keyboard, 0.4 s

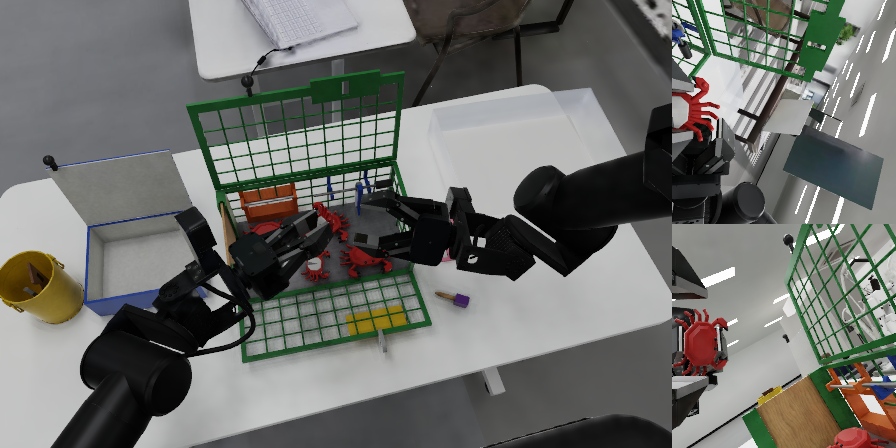R 39 644 347, -98 -5 17, -13 86 -50, 59. L -28 633 331, 80 -2 60, 55 -39 -74, 29. Camera 863, 0 88 47, 100 0 0

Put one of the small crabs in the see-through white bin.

L> d5 r2 w4 i1 e1 l1 x7
